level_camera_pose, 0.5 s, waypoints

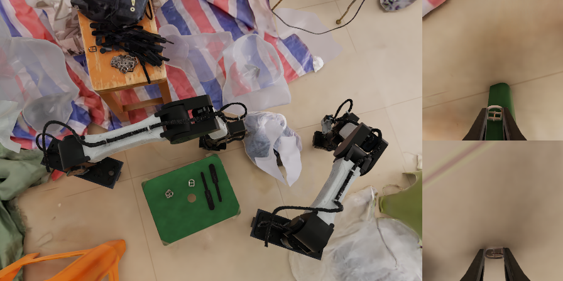R 577 1223 238, -1 100 -1, 98 1 -21, 22. L 99 1152 215, -3 100 -4, 100 3 -7, 18. Camera 1239, 9 98 20, 100 -9 0
R644806309499600499598501479022 L525788304497600496600503493018

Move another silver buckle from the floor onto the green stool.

R646795311499600499598501479000 L519770304498600496598502518000
